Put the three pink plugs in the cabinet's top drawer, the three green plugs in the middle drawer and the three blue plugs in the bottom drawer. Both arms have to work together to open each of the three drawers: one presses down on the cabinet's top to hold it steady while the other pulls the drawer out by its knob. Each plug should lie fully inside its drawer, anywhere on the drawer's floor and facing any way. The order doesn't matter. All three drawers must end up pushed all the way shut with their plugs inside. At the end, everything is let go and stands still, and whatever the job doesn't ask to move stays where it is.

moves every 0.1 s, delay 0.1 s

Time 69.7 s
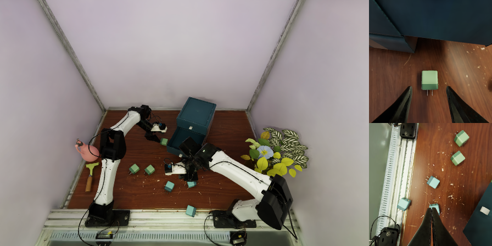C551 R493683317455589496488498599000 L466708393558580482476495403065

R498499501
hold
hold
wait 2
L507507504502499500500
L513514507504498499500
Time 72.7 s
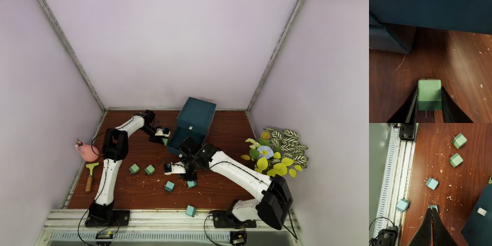C551 R493683317454589497487497599000 L470718392558579481476495403040

L482430493498498500490
L493411494501493500490
L505397490504490499490
L521394487509486499490
L532395488513484499490
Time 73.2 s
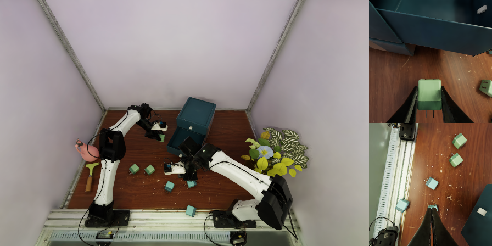C551 R493683317454589497487497599000 L467700391558579481482490402040

L549406484514482498490
L557420483513480497490
L563437484512478497490
L567445490513477496490
L573456498515477495490
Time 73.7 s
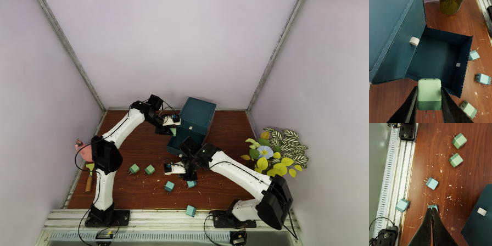C551 R493683317454589497487497599000 L489674381558581499496502400040

L577464504516477494490
L570481509516481493490
L564499515514484492490
L536517513508490495490
L511524510504494497490
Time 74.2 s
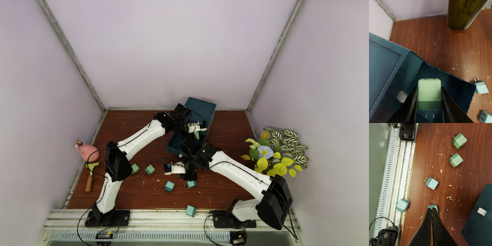C551 R493683317454589497487497599000 L519675374557580516508513401040

L498508509504496497490
L499487511506496495490
L503469515509496492490
L503468515509497492490
L502469513508497493490
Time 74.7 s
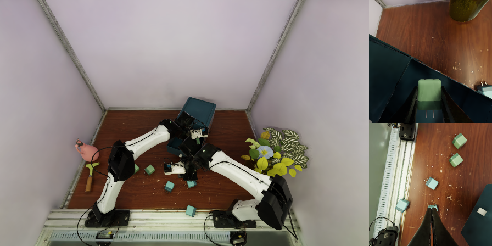C551 R493682317454589497487497599000 L520686373554583514509510401040

L501470512507497493490
L500471510507497494490
L500473507506498494490
L500476504504498495490
L500484501502499497490
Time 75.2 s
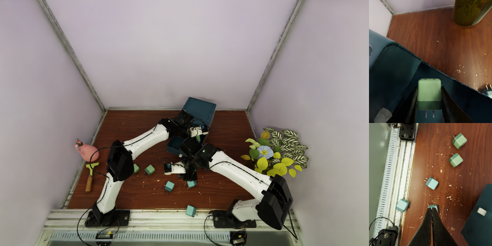C551 R493682317454589497487497599000 L520681376557580520512515402040

L500496499
L500505499
L500506499
L500506499
L500506499
L500506499
L500505499
L500505499
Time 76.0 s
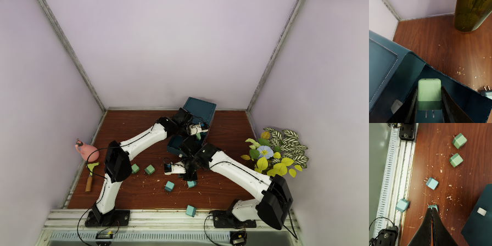C551 R493682317454589497487497599000 L520677377559578522514517402040

L500505499
L501504500
L501504500
L501501498
L500498496499499502490
L503496499500500500490
L506494502502501498490
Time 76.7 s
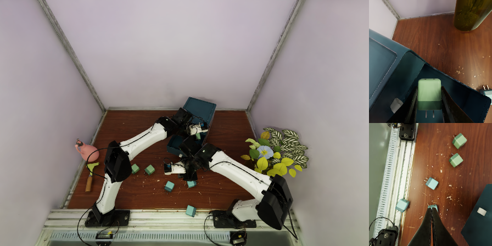C551 R493682317454589497487497599000 L519677376558579521514516402040

L508508505504501496490
L510522505505501496490
L508543503503501498490
L505552500501501499490
L504542499501501499490
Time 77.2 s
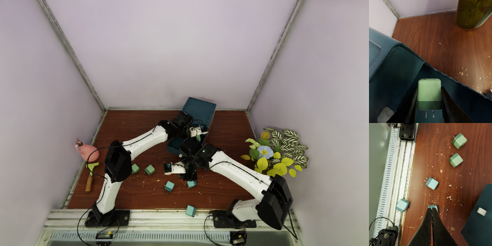C551 R493682317454589497487497599000 L520685377559578522515517403040

L503534498500501500490
L503519498
L502510497500501500490
L502507497
L501507496
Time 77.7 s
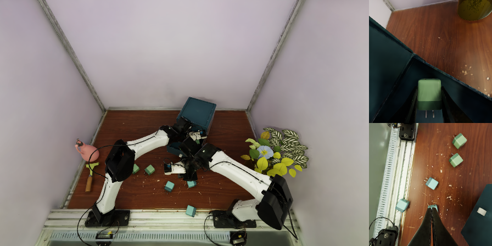C551 R493682317454589497487497599000 L520693377558578522514517402040

L500508495499501501514
L499510494498501502511
L496498491497501503510
L494485489496501504500
L494471490496501504500
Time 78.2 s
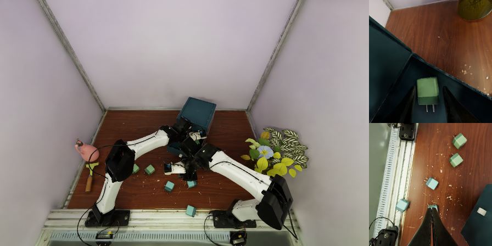C551 R493682317454589497487497599000 L519693376557579521514515402051

L497459492497501502500
L494455494499497501500
L490457495499494500500
L473468486498487500500
L458469478498481499500
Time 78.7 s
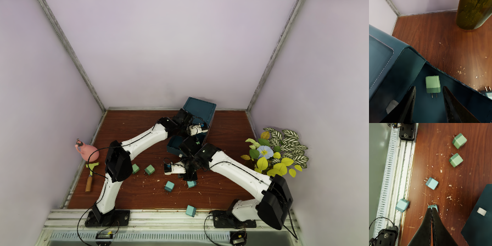C551 R493682317454589497487497599000 L519679377556580522518515403051

L440474467497478499500
L433477465498476497500
L430489465497476497500
L428500467496476498500
L427509468495477500500
